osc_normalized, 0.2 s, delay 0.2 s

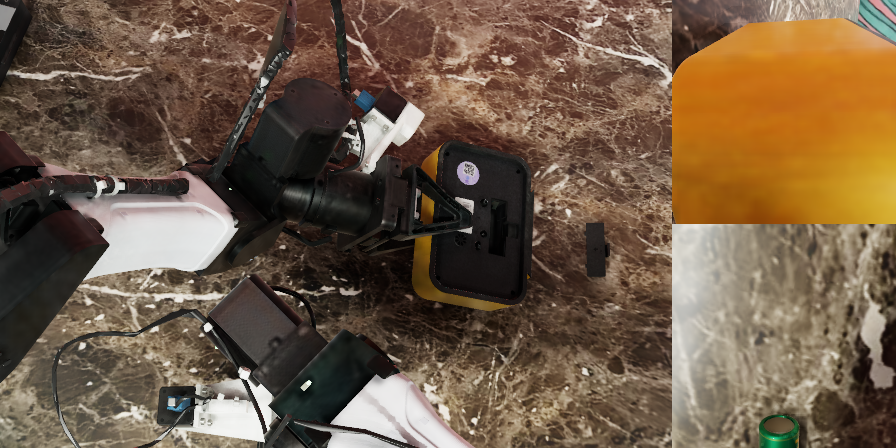R 164 40 14, -6 20 -98, 97 22 -2, 34. L 369 -56 46, 14 -92 -38, 6 -37 93, 40. Camera 124 -13 754, 30 8 -95, 25 -97 0

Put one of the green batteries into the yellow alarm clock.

[0.009, 0.012, 0.003, 0.011, -0.001, -0.008, 0.93, 0.000, 0.000, 0.000, 0.000, 0.000, 0.000, 0.49]
